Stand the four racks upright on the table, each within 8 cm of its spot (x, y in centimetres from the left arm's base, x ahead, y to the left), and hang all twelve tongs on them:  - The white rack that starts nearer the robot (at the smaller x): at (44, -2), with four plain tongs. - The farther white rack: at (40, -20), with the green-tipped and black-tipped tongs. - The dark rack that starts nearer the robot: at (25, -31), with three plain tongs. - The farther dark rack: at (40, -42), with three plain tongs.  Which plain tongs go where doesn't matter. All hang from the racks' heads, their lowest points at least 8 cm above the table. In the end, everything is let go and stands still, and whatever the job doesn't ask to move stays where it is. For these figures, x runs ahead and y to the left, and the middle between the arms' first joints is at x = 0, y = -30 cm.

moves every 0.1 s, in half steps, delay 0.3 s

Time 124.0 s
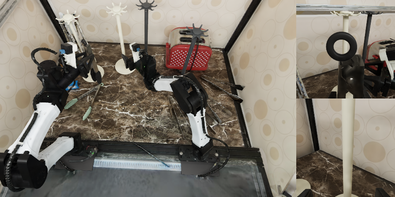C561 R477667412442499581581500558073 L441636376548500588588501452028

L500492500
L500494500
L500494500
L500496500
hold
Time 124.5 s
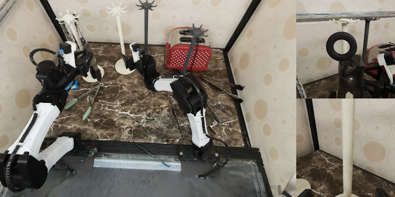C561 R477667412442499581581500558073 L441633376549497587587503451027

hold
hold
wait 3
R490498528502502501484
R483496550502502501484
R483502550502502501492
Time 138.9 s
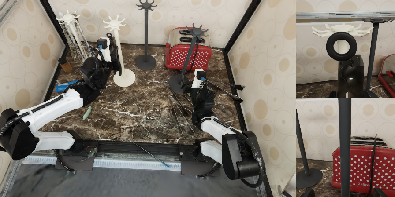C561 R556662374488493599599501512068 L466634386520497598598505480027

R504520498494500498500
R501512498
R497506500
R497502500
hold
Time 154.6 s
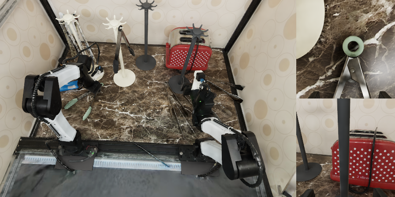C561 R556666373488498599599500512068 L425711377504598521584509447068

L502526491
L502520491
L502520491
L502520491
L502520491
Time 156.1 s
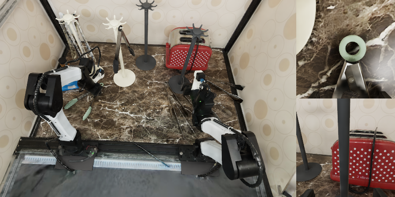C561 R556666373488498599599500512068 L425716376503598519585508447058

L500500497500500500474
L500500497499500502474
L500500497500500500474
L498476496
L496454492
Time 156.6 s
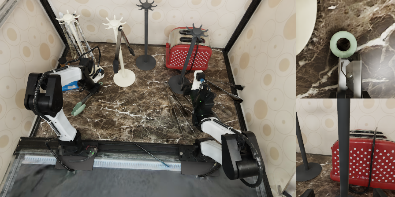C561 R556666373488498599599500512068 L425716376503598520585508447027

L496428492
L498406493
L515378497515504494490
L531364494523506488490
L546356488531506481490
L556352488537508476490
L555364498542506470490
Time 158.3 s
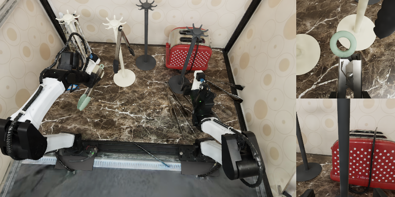C561 R556666373488498599599500512068 L440674372534574558584503446027

L537366540568510460490
L535360536568510460490
L533354532570510461490
L533348529570510461490
L533344526573512461490
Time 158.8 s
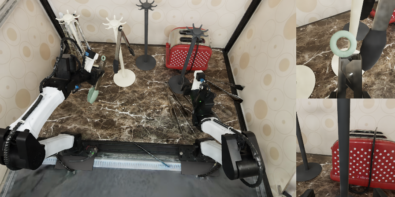C561 R556666373488498599599500512068 L447664377549549572583500444027

L534342525573512461490
L536346526573514461490
L537358524564512465490
L533368519561512469490
L522386505552508477490
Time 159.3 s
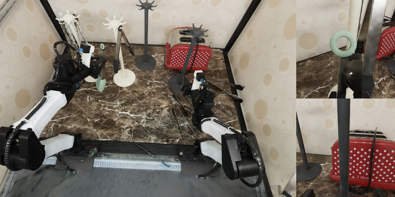C561 R556666373488498599599500512068 L452650384558517580581498442027

L511400493544506484490
L506414487534504489490
L504428485529504493490
L503438487525502494490
L503442487524502496490
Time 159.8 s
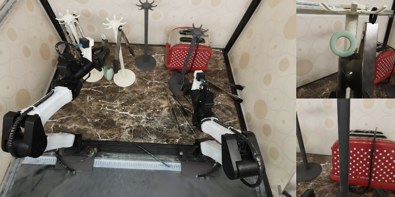C561 R556666373488498599599500512068 L456641389561495579579498439027

L503446487521502496490
L500454490518502497490
L499462492514500498490
L499472494510500498490
L500482497
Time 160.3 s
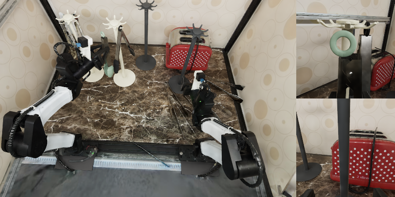C561 R556666373488498599599500512068 L457637389562489578578501438027

L500490500
L499496502
hold
hold
hold
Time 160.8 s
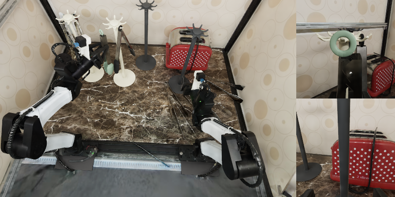C561 R556666373488498599599500512068 L457633387562484577578503437027

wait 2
L504502508
L507502513
L509504518
L511512522
L510518523
L510516523
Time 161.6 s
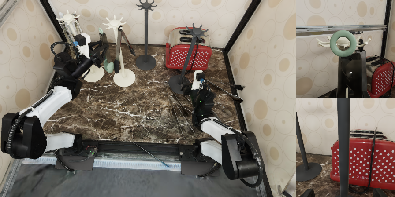C561 R556666373488498599599500512068 L457630388563482576578504437027

L511512522
L506510518
L502510514
L498510512
L498510512
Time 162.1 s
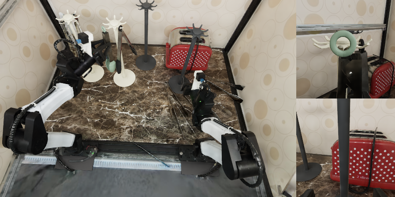C561 R556666373488498599599500512068 L460631390564484575577503436027

L498510512
L498510512
L498510509
L499506504
hold
hold
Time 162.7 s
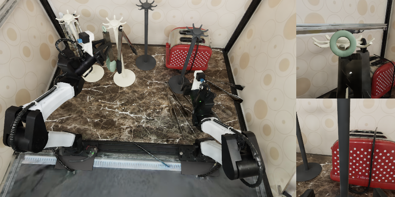C561 R556666373488498599599500512068 L460632391563484576577503437027

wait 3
L503504503
L505504507
L507502511
L507498511
L507494511
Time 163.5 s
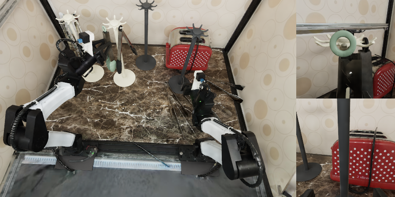C561 R556666373488498599599500512068 L460632392562484577578503437027

L508494509
L508498509
L505502509
L505502509
L505502509
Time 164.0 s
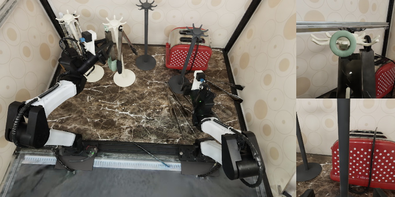C561 R556666373488498599599500512068 L462633394563485576578502437027

L508498509
L508498509
L505494507
L502494504
L499492502
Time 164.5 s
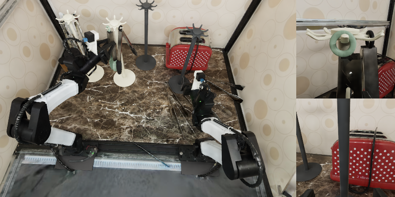C561 R556666373488498599599500512068 L463635396563485577578502437027

L500492500
L500494500
L500494500
L500494500
hold
hold
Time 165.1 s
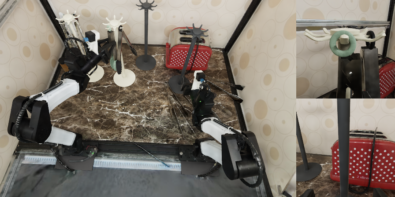C561 R556666373488498599599500512068 L464635396562485577578502437027

hold
hold
R494502521500500500494 L500502500500500500540
R490500541500500500494 L500500500500500500540
R486496568502500501485 L482502481500500500536
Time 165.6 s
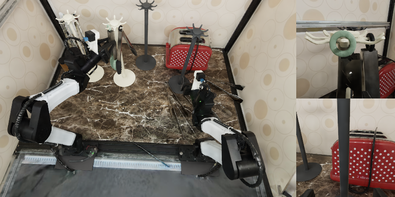C561 R556666373488498599599500512068 L464634396562484577578503437027

R486480581506500502488 L467508461496502502508
R487474574509500502486 L448516443492498504500
R487474561510500500491 L435524435488496506500
R490480535509498502495 L452536454483498505500
R492486529507498501493 L450554467474492507500
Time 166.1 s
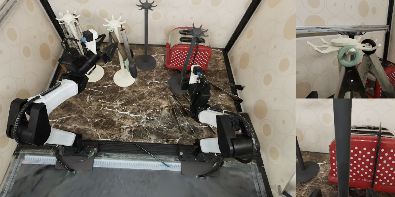C561 R555669384488502599599500512050 L461631394561480576578505438072

R490490528504498501493 L440566475466486511500
R491490534 L424572473462480513500
R493492525 L420568466462478513500
R494494513 L421576464458478510500
R495496503 L425584468457478509500
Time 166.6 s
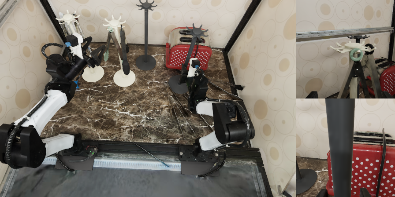C561 R554667392489500599599500511037 L449627384555481581583507445072

R496496502 L430586469457478509500
R496496502 L439582471458482507500
R496496502 L447576473462484506500
R496496502 L456564475466488504500
R496496502 L471550479473492501500
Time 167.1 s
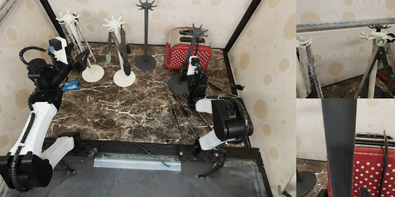C561 R554667394489499599599500511037 L432628377541493591591507460072

R496498502 L477542481479494501500
L482538481482496501500
L481534482482496501500
L483532483483496499500
L487528484484496500500
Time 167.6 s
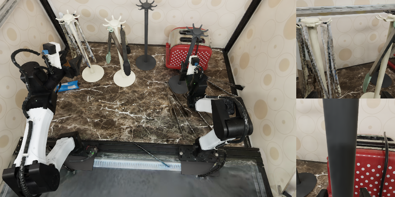C561 R553666395488498599599500512037 L424633374532504595595505468072

L487530484484496500500
L487528484486496499500
L487526487486498499500
L495526491487500497500
L498524493490502497500
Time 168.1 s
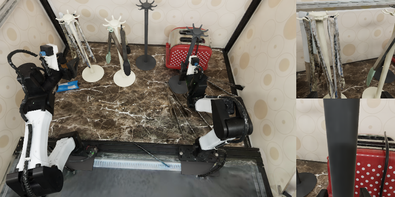C561 R553666395488498599599500512037 L421634371528508596596506472072

L501526493490502497500
L499526494490502497500
L499526494490502497500
L501522496491502498500
L503518497494502498500
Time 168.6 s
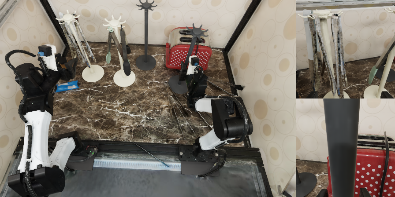C561 R553666395488498599599500512037 L420635371527510596596506473072

L501514498
L500510500
L499510502
L499510502
L499508502
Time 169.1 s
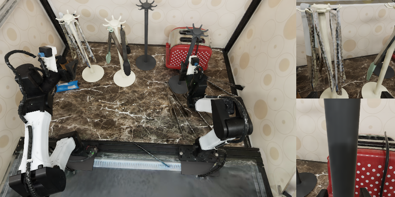C561 R553666395488498599599500512037 L420636370528512595596504472072

hold
hold
hold
hold
R502500494500500500491
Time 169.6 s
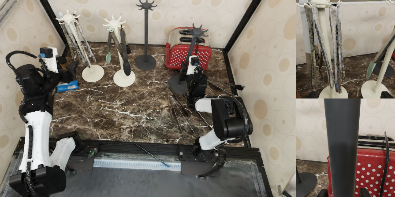C561 R553666395488498599599500512037 L420638370528513595596503471072

R506500489500500500491
R506500489500500500468
R506500489500502500472
R505502491500500500483
R505500491500500500482
R505500491500500500482
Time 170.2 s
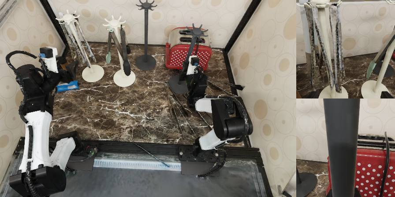C561 R553666395488498599599500512019 L420638370528514595596503472072

R505480491507500501490
R503460490516500503490
R503440490523500503490
R503420490530500504490
R503396490530500504490
R504374488530500504490
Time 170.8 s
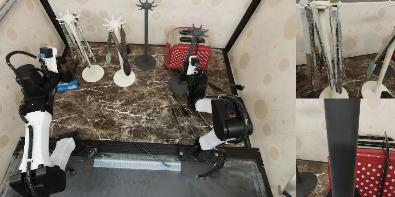C561 R553666395488498599599500512019 L420638370528513595596503472072

R504348488530502504490
R503356493532502505490
R505346497533502504490
R488346490533496504490
R471336482532490505490
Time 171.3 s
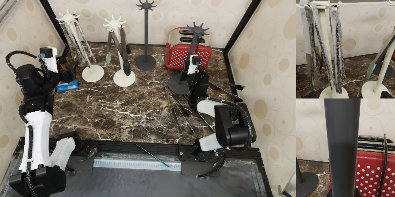C561 R553661393487499599599500513019 L420638370528513595596503472072

R474350481535492505490
R457356473536486506490
R448368466533484506490
R438372463532482508490
R430368456534478509490
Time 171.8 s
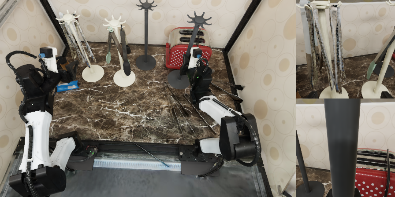C561 R550649392483496599599500517019 L420638370528513595596503472072

R430364456535478510490
R435368456537480512490
R432374453536480513490
R431380452534480515490
R435382453533482514490
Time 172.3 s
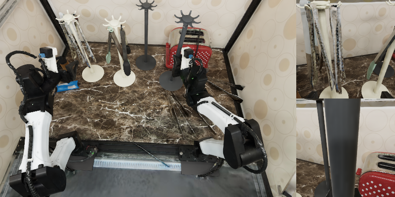C561 R535645386469497595595500531019 L420638370528513595596503472072

R438382453533482516490
R440380454532482518490
R444380455533484519490
R441382455532484521490
R438386455531484522490
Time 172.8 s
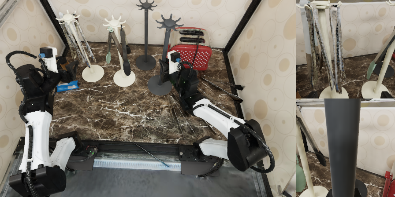C561 R520645379454498589589500546019 L420638370528513595596503472072

R442390461531486522490
R439398464528486523490
R438408468527486524490
R440408470527486524490
R440414472527486527490
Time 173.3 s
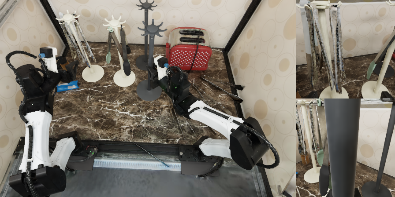C561 R503644369439498579579500561019 L420638370528513595596503472072

R441416478529486528490
R444418483529486531490
R458426489529490531490
R468434492529492531490
R483440496529496534490
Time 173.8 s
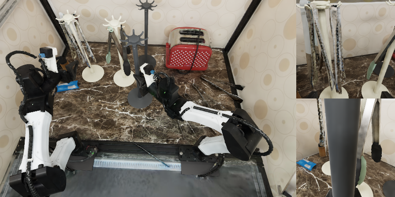C561 R490651362430503571571500570019 L420638370528513595596503472072

R493454497528498533490
R500460497526500529490
R503454497526500529490
R503440497527500530490
R503428497528500533490
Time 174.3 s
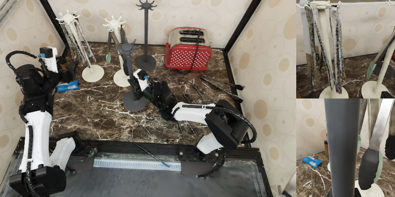C561 R483661362426502567567500574019 L420638370528513595596503472072

R501440498521500525490
R501452498516500518490
R501460498512500514490
R500462500512500514490
R500470500511500512490
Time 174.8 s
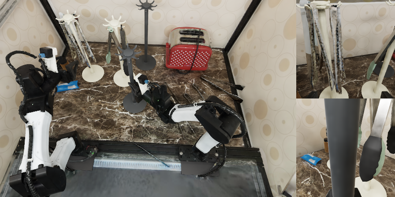C561 R483666362426500567567500574019 L420638370528513595596503472072

R500476500508500509490
R500482500507500508490
R500488500505500507490
R500494500503500505490
R500500500503500503490
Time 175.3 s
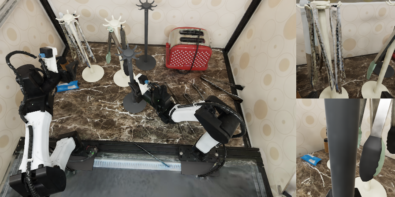C561 R483666362426499567567500574019 L420638370528513595596503472072

R500502500
hold
hold
hold
hold
hold
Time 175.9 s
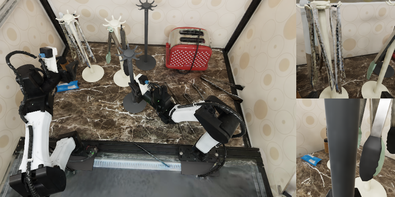C561 R483666361426499567567500574019 L420638370528513595596503472072

hold
hold
hold
hold
R500500500498500499528
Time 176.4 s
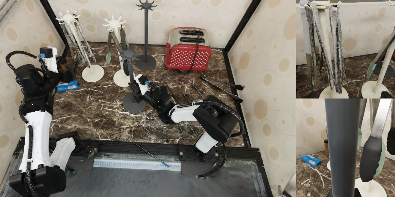C561 R483666361426498567567500574019 L420638370528513595596503472072

R500500500498500499528
R500502500498500499523
hold
hold
hold
hold
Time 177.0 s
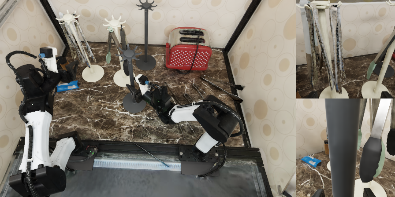C561 R483666361426497567567500574046 L420638370528513595596503472072

R518502484
R536502468
R554504451497500497500
R560500445497500497500
R537514448488498486500
R515532453480496474500
R498552452472494462500
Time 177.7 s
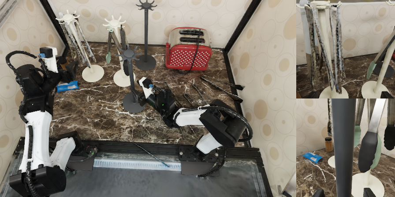C561 R489666356426498567567500574046 L420638370528513595596503472072

R496570453468494454500
R498570452466496450495
R503566448469496449495
R510564443469496449495
R514564442469496449500
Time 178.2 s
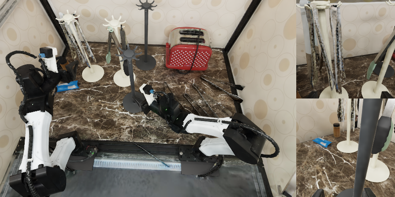C561 R490669345423516561562499578045 L420638370528513595596503472072

R518562440469496449500
R522556438469496449500
R527552434470496451500
R531548433470496451500
R534548432472496449494
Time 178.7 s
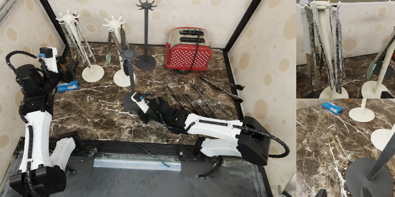C561 R489678333428548550556497583040 L420638370528513595596503472072

R535550431472496449494
R538550430473496447495
R542548429473496447500
R544542430473496447500
R545538431475496449500
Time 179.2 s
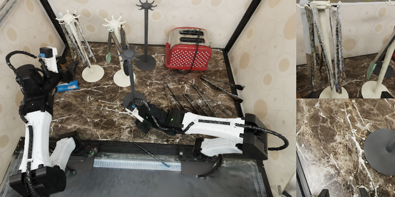C561 R490684319441573535549498587034 L420638370528513595596503472072

R545538431475496449500
R543534434475496452500
R540526450480498461500
R537522458484498466500
R534518464487498469500
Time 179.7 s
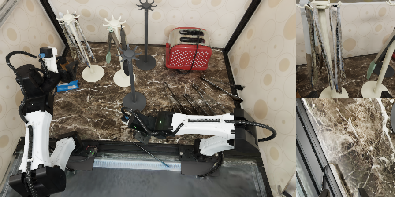C561 R493691306464591519543498590033 L420638370528513595596503472072

R528518466487498472500
R525514472489498473500
R522510479491498480500
R521508481491498480500
R521508481492498481500
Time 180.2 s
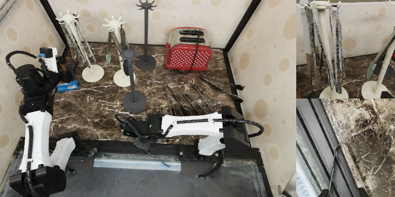C561 R496695299480597510541499591033 L420638370528513595596503472072

R521510481492498478500
R521510481492498478500
R520506485494498482500
R519502489496498486500
R519500492498498490500
